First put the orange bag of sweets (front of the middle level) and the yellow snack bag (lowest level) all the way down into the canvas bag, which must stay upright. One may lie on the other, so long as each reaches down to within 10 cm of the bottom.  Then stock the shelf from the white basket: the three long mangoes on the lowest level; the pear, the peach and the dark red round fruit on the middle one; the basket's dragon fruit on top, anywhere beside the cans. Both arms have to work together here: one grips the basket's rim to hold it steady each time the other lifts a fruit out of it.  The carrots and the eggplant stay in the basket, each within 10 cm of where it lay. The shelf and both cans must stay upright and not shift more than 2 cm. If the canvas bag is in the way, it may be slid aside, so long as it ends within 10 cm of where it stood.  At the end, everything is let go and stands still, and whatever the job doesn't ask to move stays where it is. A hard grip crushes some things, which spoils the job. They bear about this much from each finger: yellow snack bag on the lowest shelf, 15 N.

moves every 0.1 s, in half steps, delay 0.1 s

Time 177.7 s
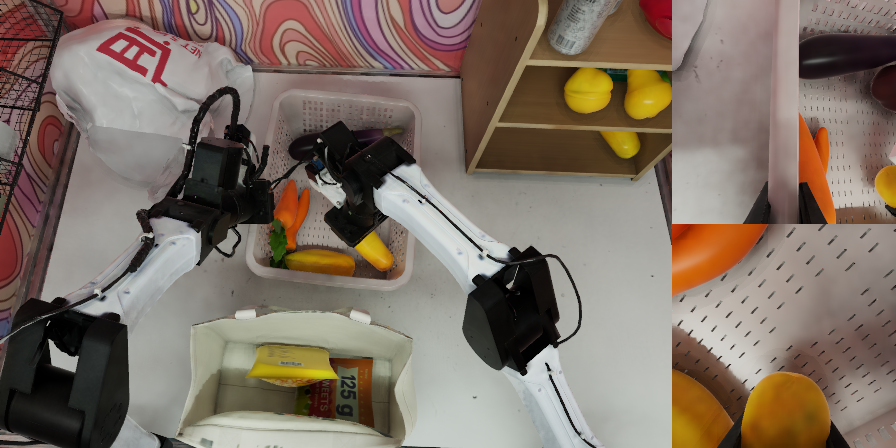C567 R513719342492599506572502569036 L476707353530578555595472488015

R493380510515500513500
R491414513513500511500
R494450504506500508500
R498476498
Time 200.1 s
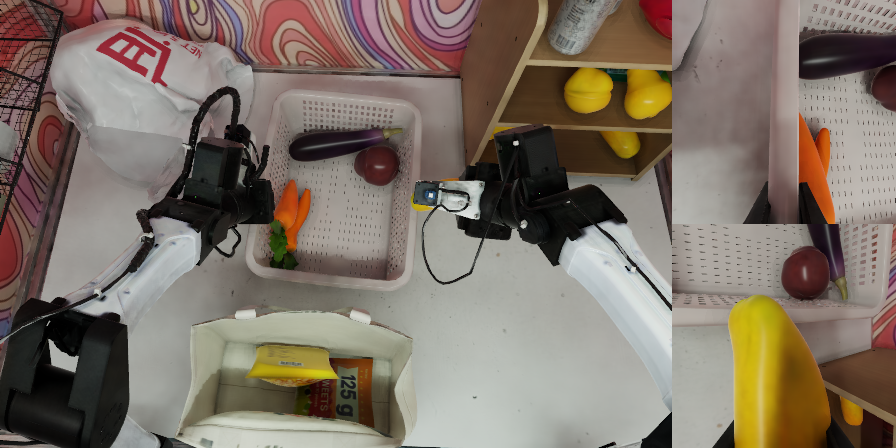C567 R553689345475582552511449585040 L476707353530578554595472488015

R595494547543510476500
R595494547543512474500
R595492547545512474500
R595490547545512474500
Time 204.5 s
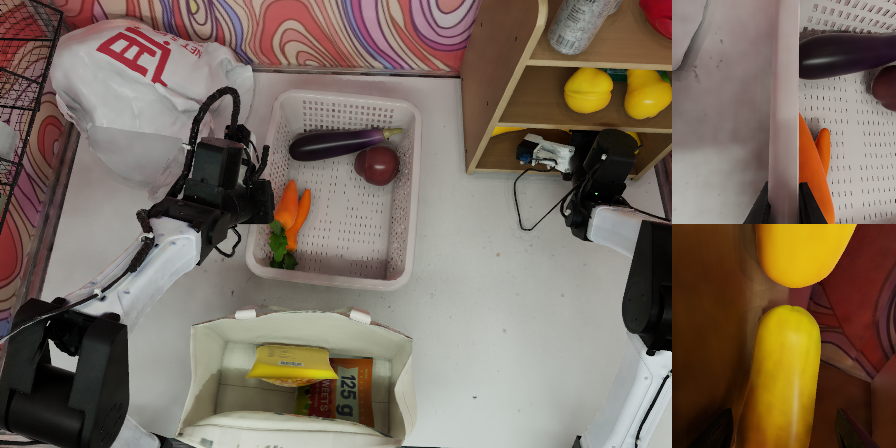C567 R617712392525536590487409540062 L476707353530578554595472488015

R500490504
R500496500
hold
hold
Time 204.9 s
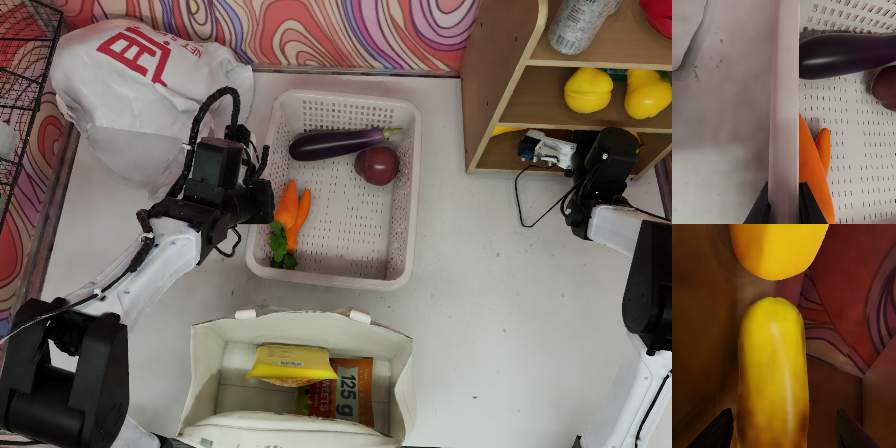C567 R618710392526534591486408538062 L476707353530578554595472488015

R496502498
R498502498
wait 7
R495496484502500500500
R490490470
R488486453504500502500
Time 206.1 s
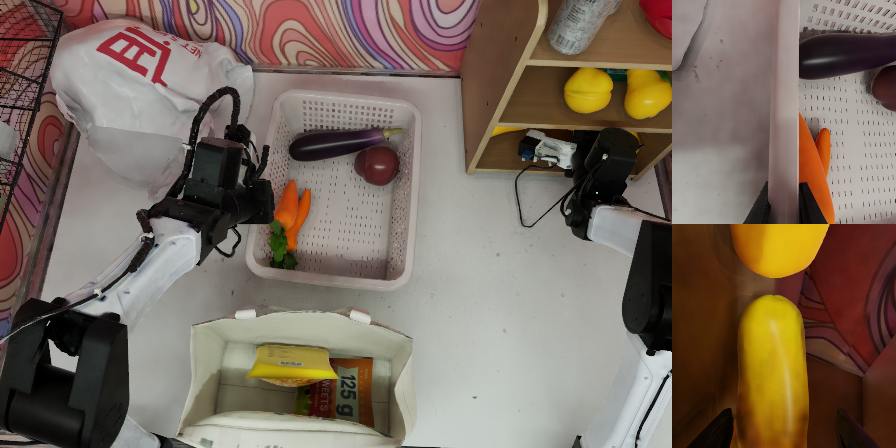C567 R618712391526535590486409539062 L476707353530578554595472488015

R487466445508502502500
R485454445514504503500
R483448449518506507500
R477450445521514517500
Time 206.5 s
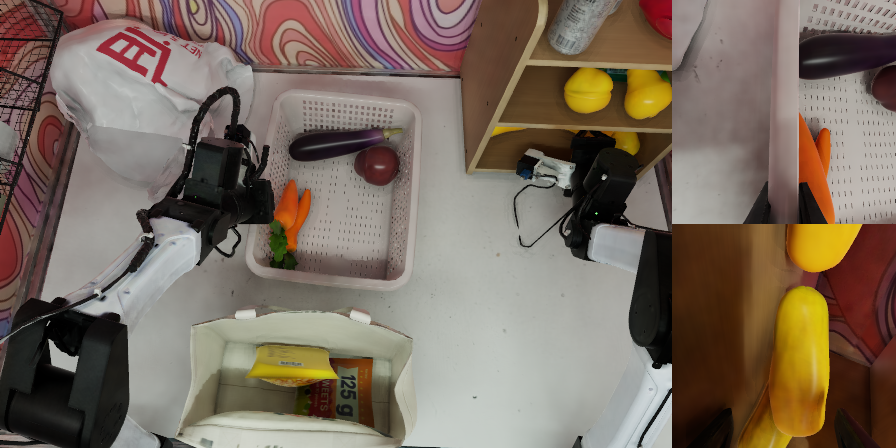C567 R617713382527536590487409540062 L476707353530578554595472488015

R469454442521518525500
R455456440520524533500
R447458443520530541500
R439460453520532547500
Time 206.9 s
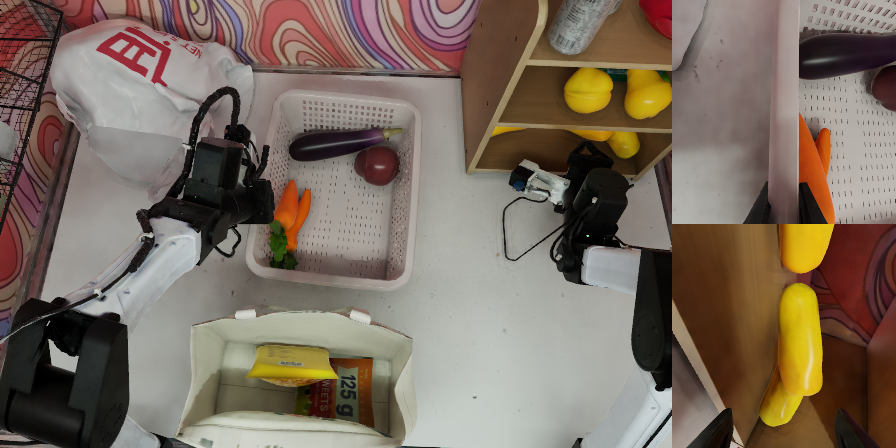C567 R611710373530534589499407536062 L476707353530578554595472488015

R438464457519534549500
R440474463513536551500
R442484463509536552500
R442488465507538552500
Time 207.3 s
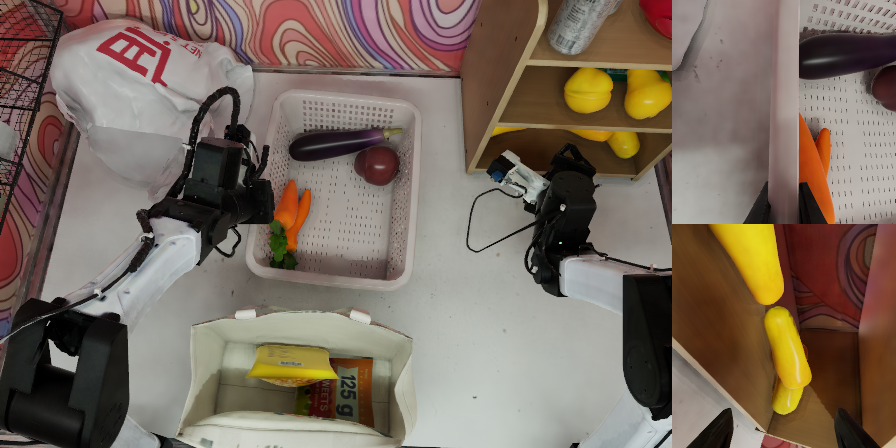C567 R598704368535534587526407526062 L476707353530578554595472488015

R444486469507538552500
R445478477509538552500
R445468485511540552500
R445464487513540551507
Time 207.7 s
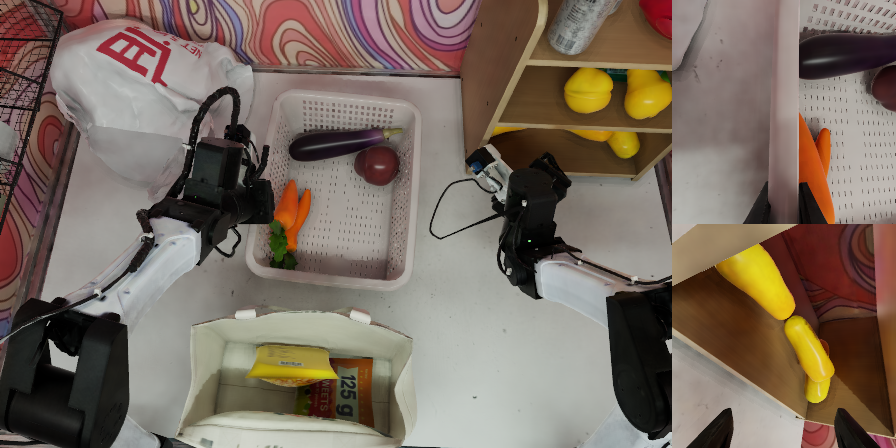C567 R588703365538540583547414520062 L476707353530578554595472488015

R443466487511540552507
R445468483509540552508
R445470485509540550500
R445472485507540550506
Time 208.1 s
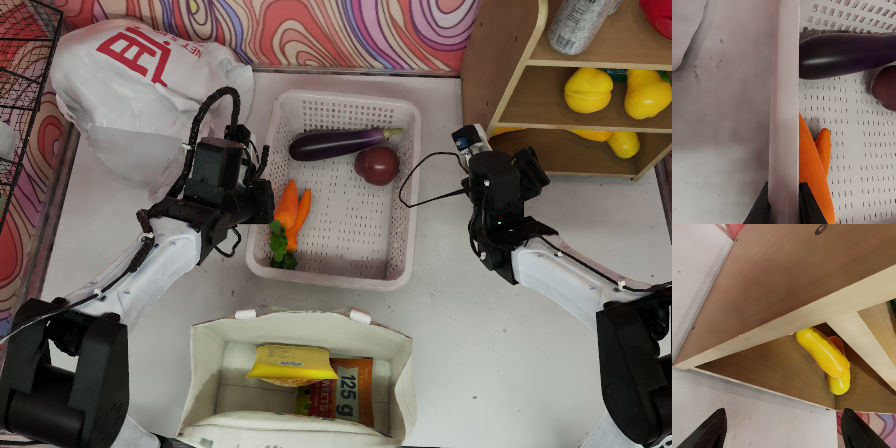C567 R577698366540545580568427507071 L476707353530578554595472488015

R445480483507538548500
R445492483502538546505
R445506483500538544500
R445514483498540542505
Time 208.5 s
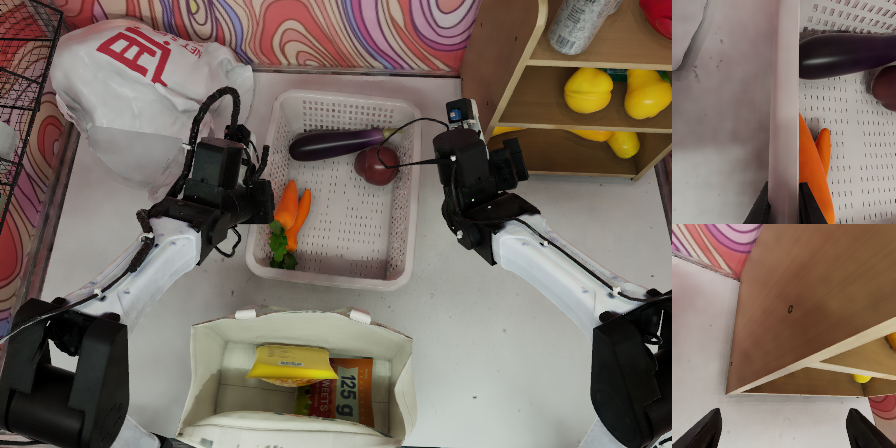C567 R566690367540549578584447490077 L476707353530578554595472488015

R445512481498540542500
R443510481500540542506
R443510481500540542500
R443514481500540540506
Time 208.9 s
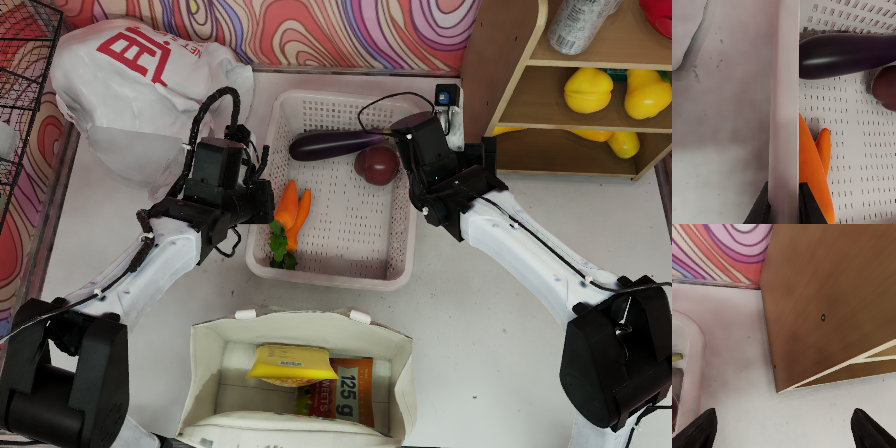C567 R554689368538556574592469476083 L476707353530578554595472488015

R443518481500540538500
R443522479498540538500
R443524479498540538500
R443526479498540538500
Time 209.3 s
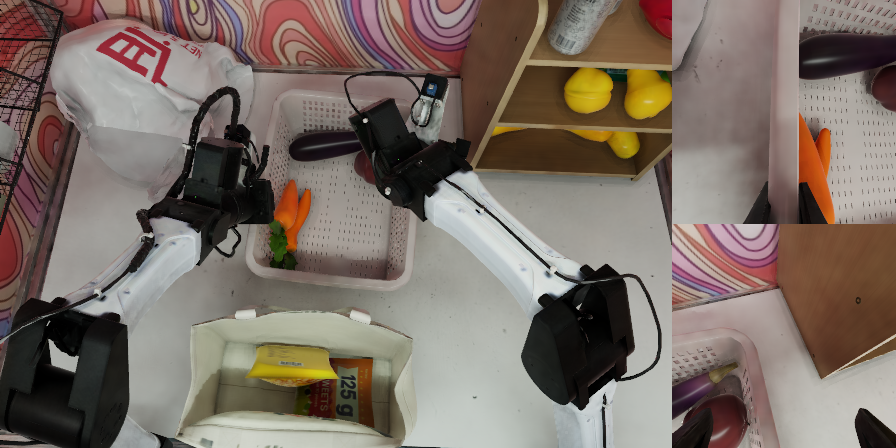C567 R542688369537561570591492459088 L476707353530578554595472488015

R443530479498538538500
R445536481500536538500
R447540481500534538500
R453544482502534538500
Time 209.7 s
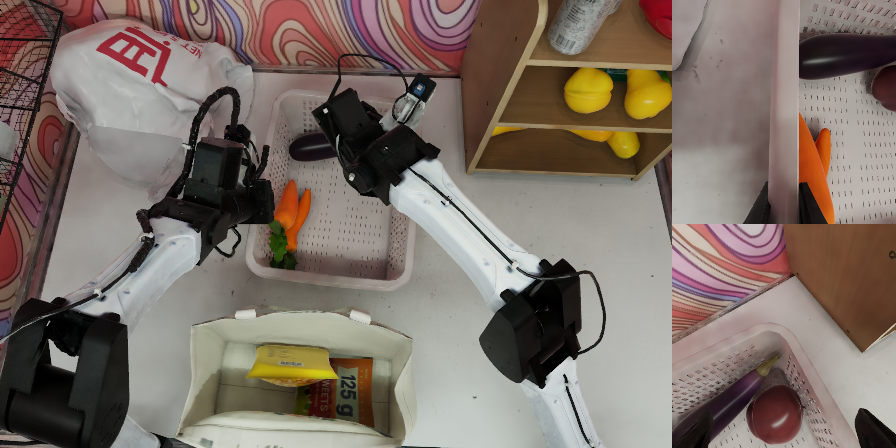C567 R530689370534565568582515445088 L476707353530578554595472488015

R455546486504532538500
R467554484506536536500
R477562483506538536500
R493568474503538526500
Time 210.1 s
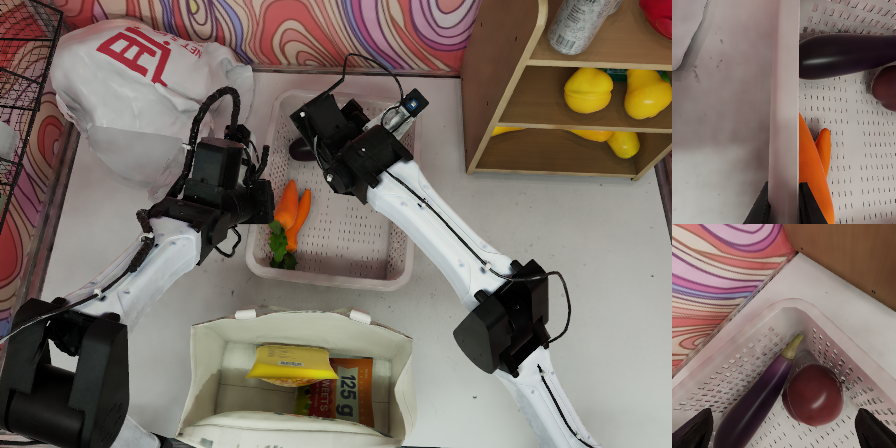C567 R522694370531567568565537434088 L476707353530578554595472488015

R502566470503536518500
R508566468501530510500
R511560471498524502500
R507546476498518498500
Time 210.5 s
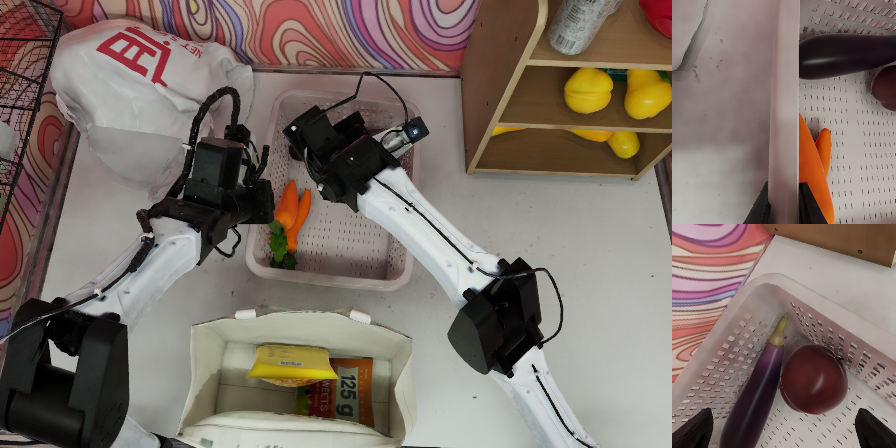C567 R521701368532569565552544427088 L476707353530578554595472488015

R503534480500514496500
R501534480497510490500
R501534480497508488500
R503530480497506488500
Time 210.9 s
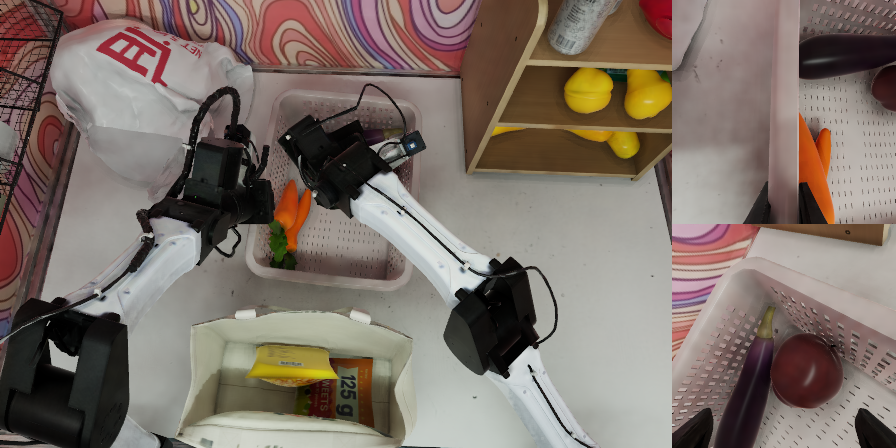C567 R520705367533569564546547425088 L476707353530578554595472488015

R505526478497506486500
R509524482497506486500
R511524483495506486500
R513520483495504486500
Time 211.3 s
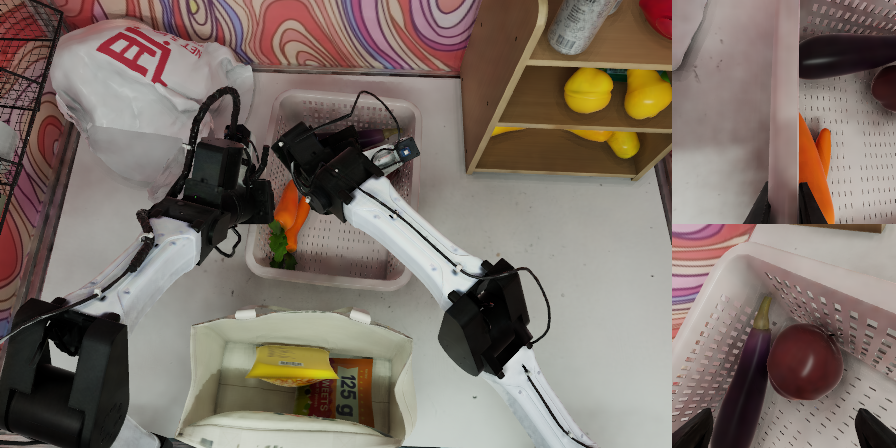C567 R518707366534569564545548425088 L476707353530578554595472488015

R515514485495504486500
R515510485495504486500
R515510485495504486500
R513510487497502488500
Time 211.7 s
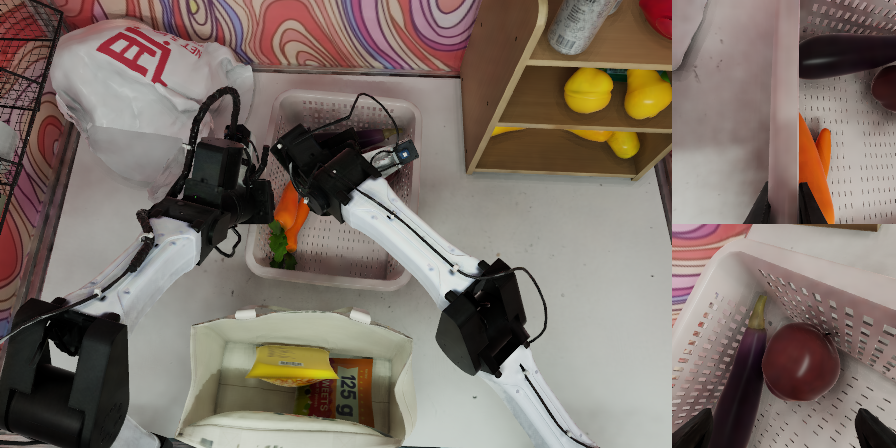C567 R519708365535569563545547424088 L476707353530578554595472488015

R509510487497500490500
R508508492498500492500
R506500496
R502494500
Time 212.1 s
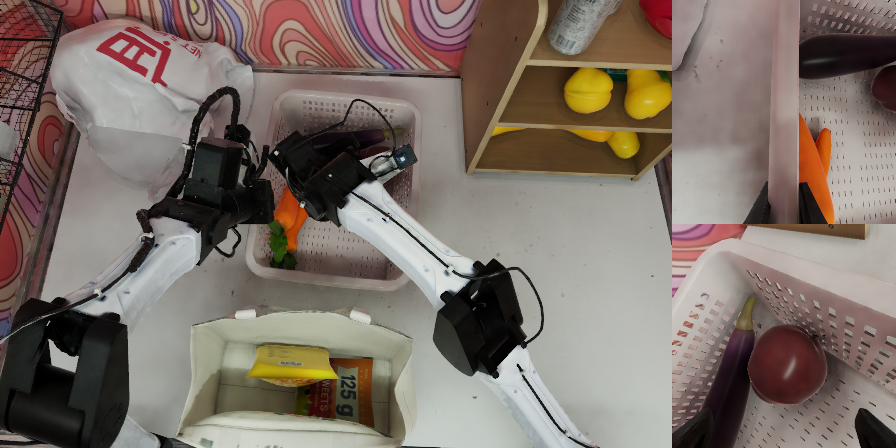C567 R520709364539568562547543423088 L476707353530578554595472488015

R502496500
R500496500
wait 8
R505512520504494502500
R508526540506490500500
R512528543506490500500
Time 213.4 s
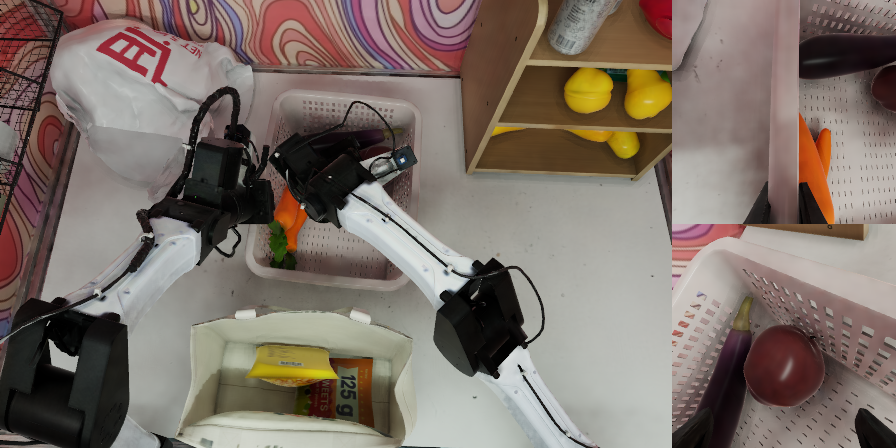C567 R520712363540568562548542423088 L476707353530578554595472488015

R511512550508492504500
R515508549508496506500
R514510545506496506500
R514514541504498504500
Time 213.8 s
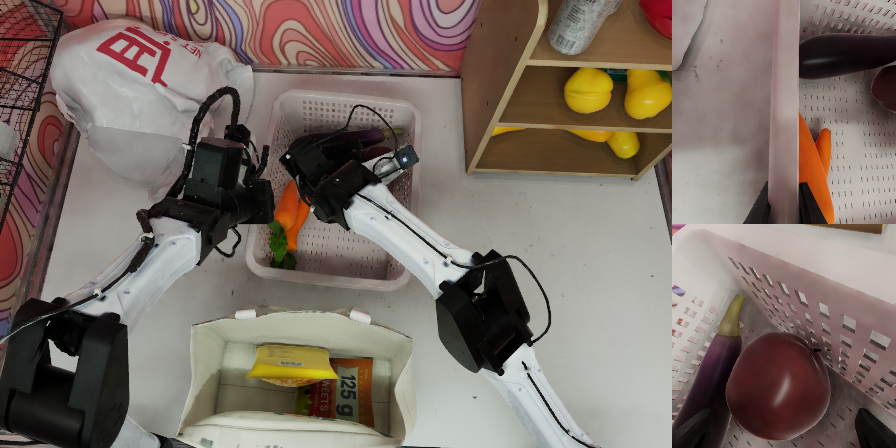C567 R523717368539566564551542425088 L476707353530578554595472488015

R516524537
R511524527
R507526520
R503528512496498500495
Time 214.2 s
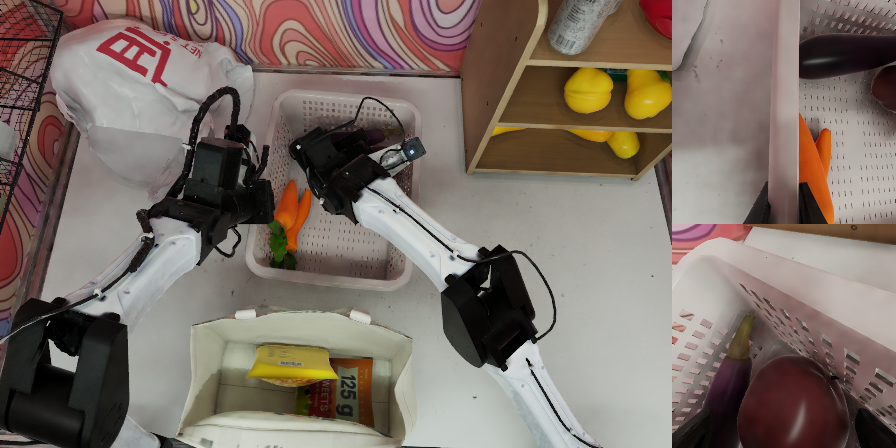C567 R525716372539565566550545426088 L476707353530578554595472488015

R500528508494496500495
R500528508494498500490
R500526508496498500490
R500524508496498502490
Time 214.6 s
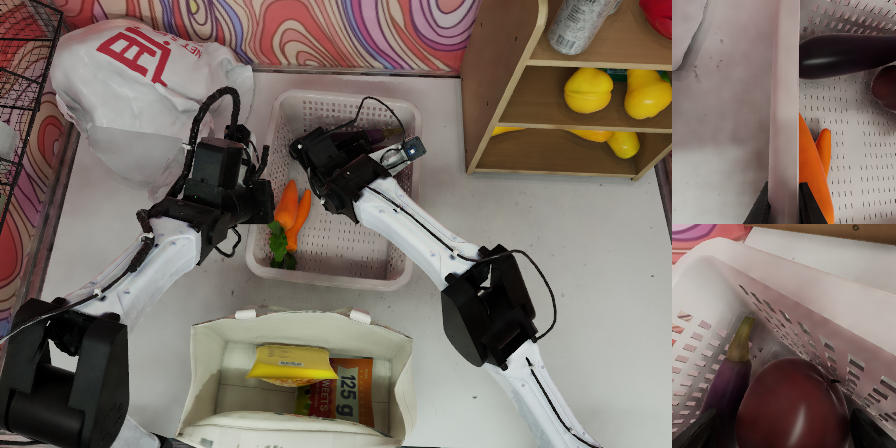C567 R525717372539565565551544426078 L476707353530578554595472488015

R498514508498498502490
R496502506500498504490
R496500504500498502490
R496498504500500502490
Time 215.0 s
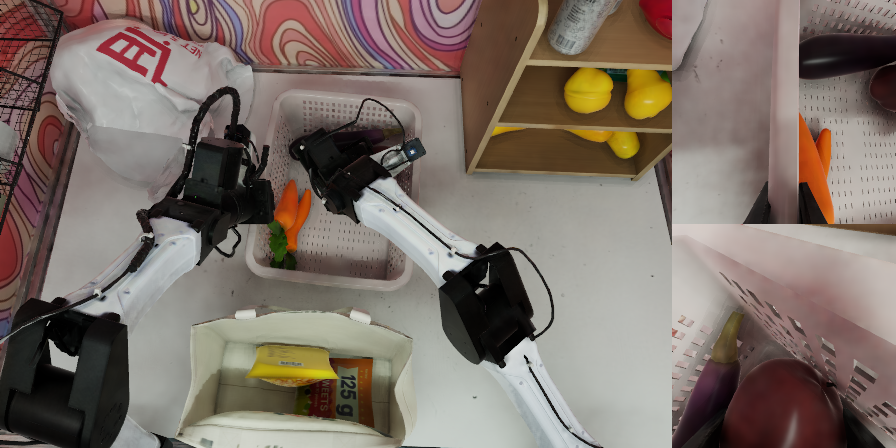C567 R526720373538566564551543426064 L476707353530578554595472488015

R496498502500500502490
R498498500500500502490
R500500496500500500495
R502500496500500500495
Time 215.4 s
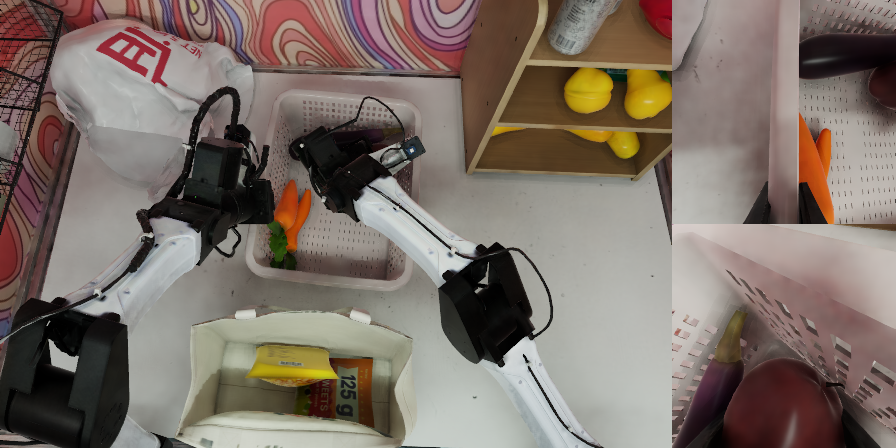C567 R525720374537566565551544426062 L476707353530578554595472488015

R504486496500500500495
R506474494500500498505
R507458490
R509442487498498496500
R511410485
R511376485
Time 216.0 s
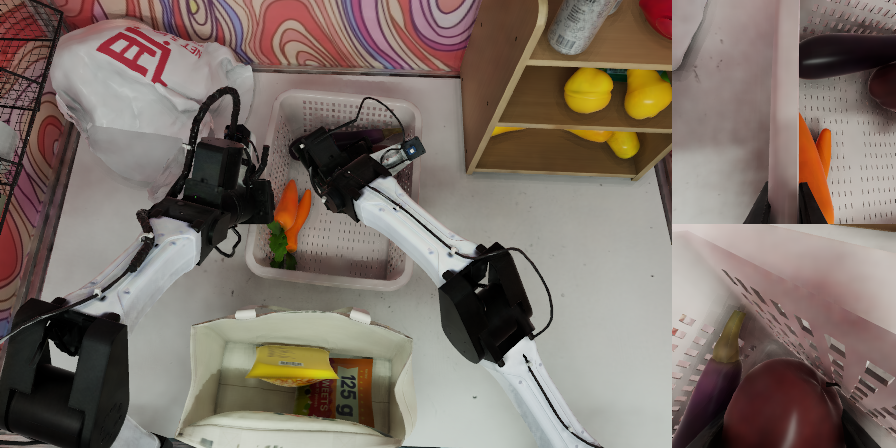C567 R526720373538567564552542425062 L476707353530578554595472488015

R502350496510498503500
R496336504518498509500
R500370502514498507500
R502408498510500505500
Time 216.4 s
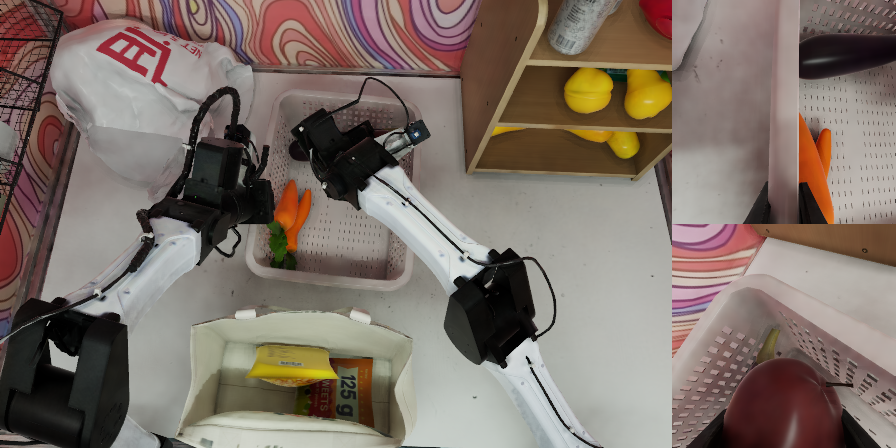C567 R525706374536566566551545427062 L476707353530578554595472488015

R506438494
R508454492
R506452494
R504452496506500502500
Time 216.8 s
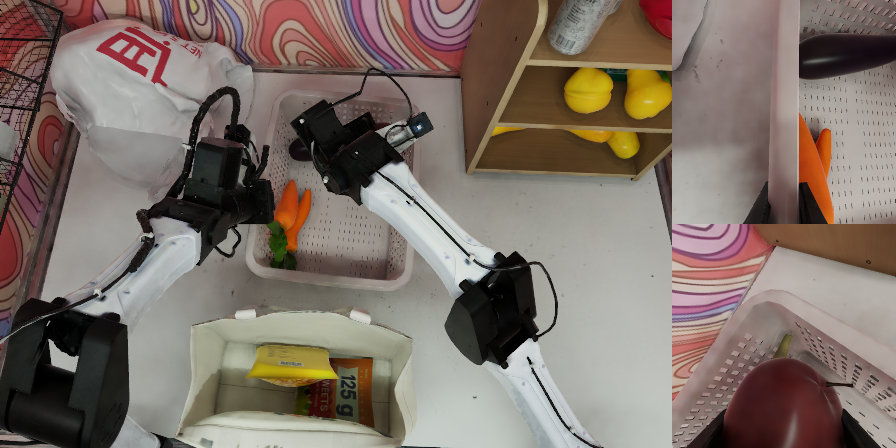C567 R525703374536566566551546427062 L476707353530578554595472488015

R504452498506500502500
R502456498508500502500
R502470500506500502500
R502488500
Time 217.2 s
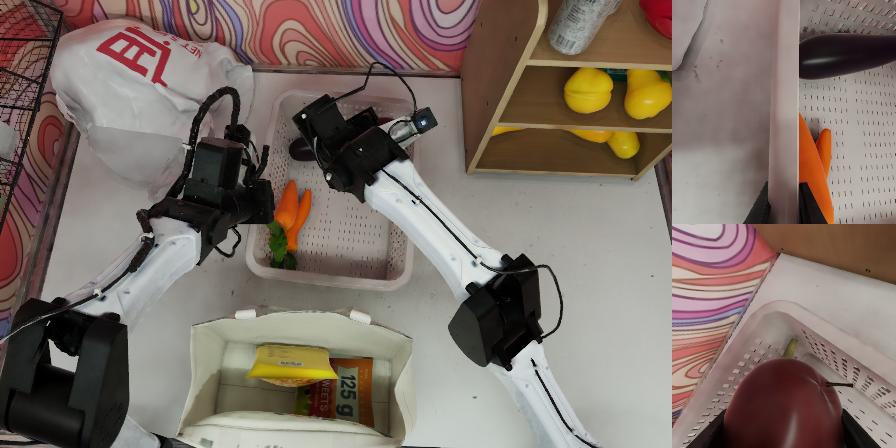C567 R525696373534565568551549429062 L476707353530578554595472488015

R500510500
R500522502
R500522502
R502522502
R500522502
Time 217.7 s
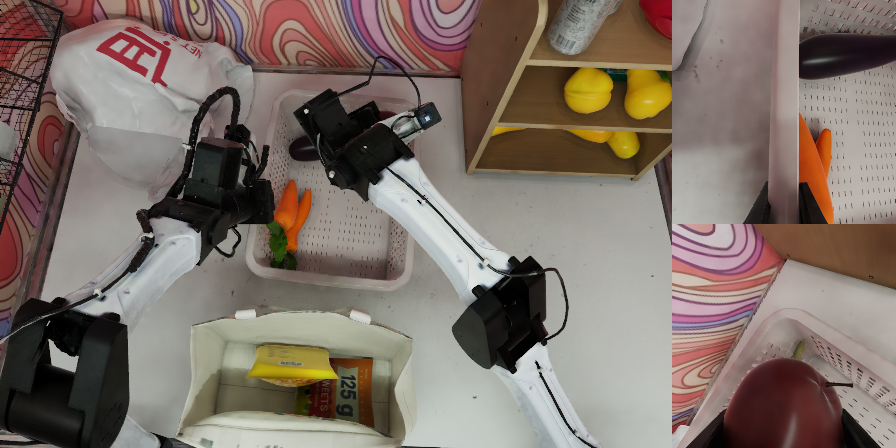C567 R525694373534564569550550429062 L476707353530578554595472488015

R500520502
R500514502
R500514502
R498514500
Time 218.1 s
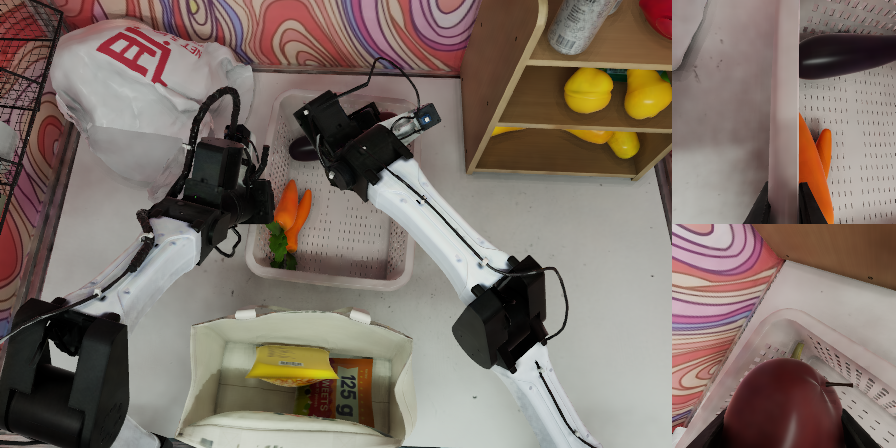C567 R525694373534564569551549429062 L476707353530578554595472488015

R498516500
R500512500
hold
R500496500
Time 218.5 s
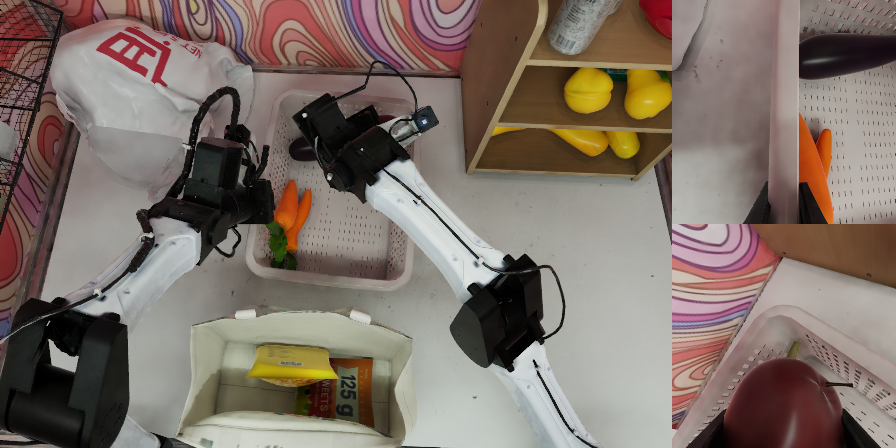C567 R525697374535564568551548429062 L476707353530578554595472488015

R500494500
R500494500
R500476504508494498500
R501456510518486493500
R508442504520484491500
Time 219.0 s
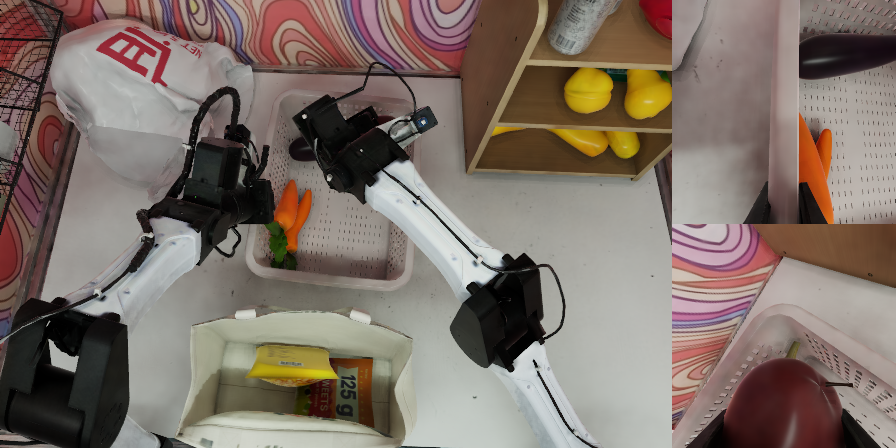C567 R526700373536564568553546429062 L476707353530578554595472488015

R510404503526482495500
R510376507534482498500
R514378505534482496500
R520392501534480494500
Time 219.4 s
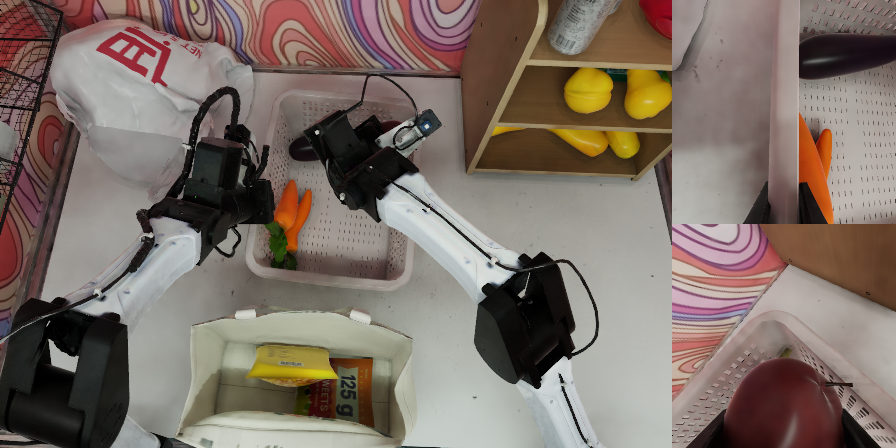C567 R529697372534558574563543436062 L476707353530578554595472488015

R524404501532480490500
R534404496533476486500
R542392498537472486500
R556388491541470484500
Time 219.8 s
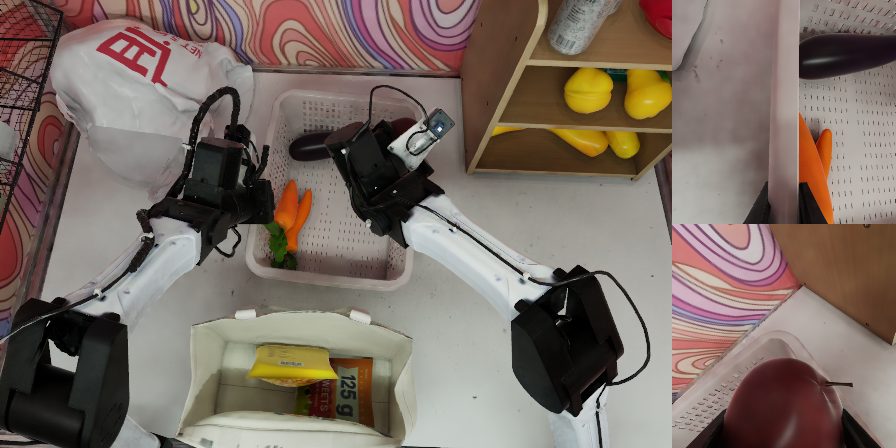C567 R534691368530549582575541448062 L476707353530578554595472488015

R560384489543468484500
R555388487543464484500
R549394485541458484500
R547398484541456482500
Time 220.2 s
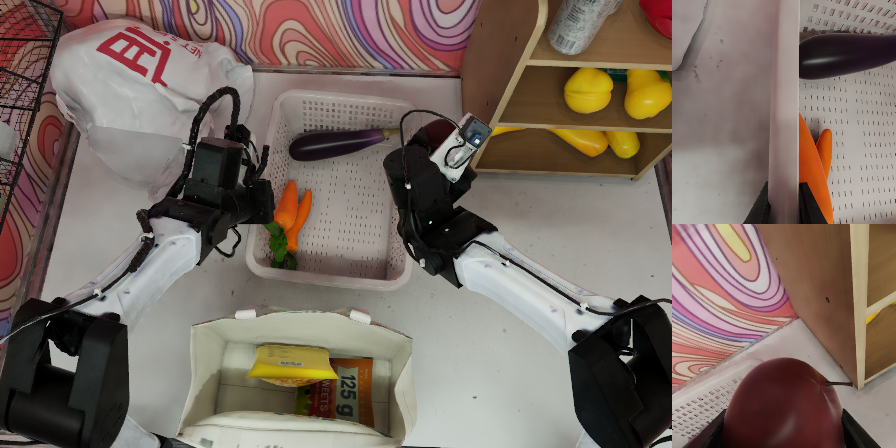C567 R547685364526536590586534462062 L476707353530578554595472488015

R545400482543454480500
R543400484545450480500
R541400484547448478500
R539400486549448477500 L500500500500500500514
